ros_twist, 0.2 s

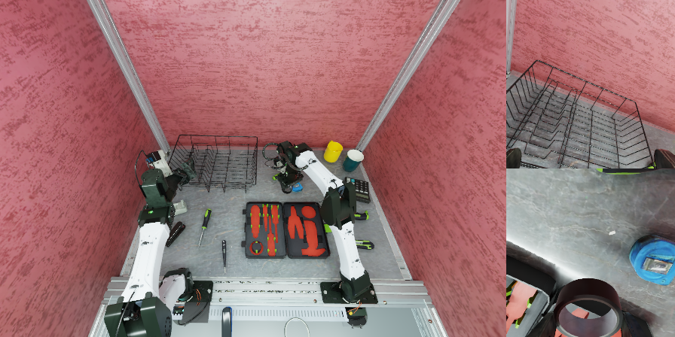R 421 -107 95, 3 1 -100, 51 -86 0, 50. L 368 330 312, 98 -4 -21, 5 -90 43, 99. Camera -113 58 898, 62 0 -78, 1 -100 1

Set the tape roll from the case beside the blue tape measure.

right_twist: {linear: {x: 0.062, y: 0.066, z: -0.086}, angular: {x: 0.00, y: 0.00, z: 0.00}}
right_gripper: {position: 0.008}
left_twist: {linear: {x: 0.000, y: 0.000, z: 0.000}, angular: {x: 0.00, y: 0.00, z: 0.00}}
left_gripper: {position: 0.099}
